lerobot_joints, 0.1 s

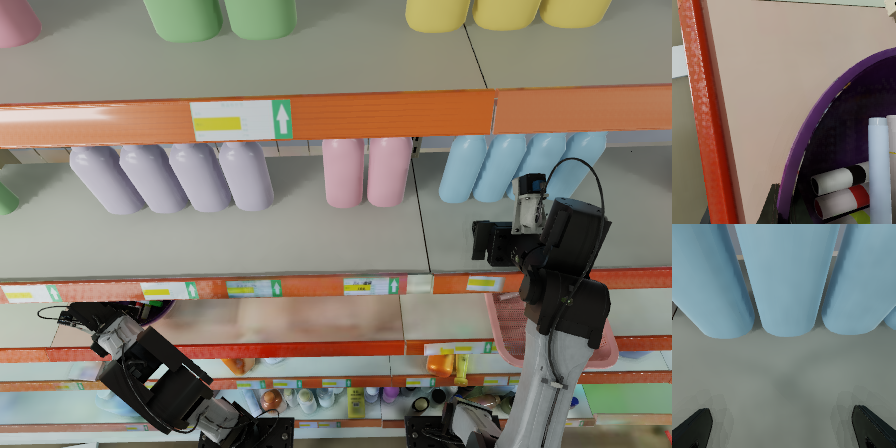R joints -18 67 102 -70 -16 -10, 279 -275 405, 83 1 -56, 0 -100 -2, 92. L joints 54 92 52 -12 -1 -29, 234 559 72, 34 51 -79, 94 -19 28, 7. Camera -106 3 984, 57 2 -82, 0 -100 -3
{"right_j1.pos": -18.2, "right_j2.pos": 67.3, "right_j3.pos": 101.6, "right_j4.pos": -70.1, "right_j5.pos": -15.5, "right_j6.pos": -9.7, "right_grip.pos": 100, "left_j1.pos": 54.1, "left_j2.pos": 92.2, "left_j3.pos": 51.8, "left_j4.pos": -11.9, "left_j5.pos": -1.0, "left_j6.pos": -29.1, "left_grip.pos": 8}

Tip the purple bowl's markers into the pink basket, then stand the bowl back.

{"right_j1.pos": -18.2, "right_j2.pos": 67.3, "right_j3.pos": 101.6, "right_j4.pos": -70.1, "right_j5.pos": -15.5, "right_j6.pos": -9.7, "right_grip.pos": 100, "left_j1.pos": 53.0, "left_j2.pos": 91.1, "left_j3.pos": 50.8, "left_j4.pos": -12.6, "left_j5.pos": -0.3, "left_j6.pos": -29.3, "left_grip.pos": 0}
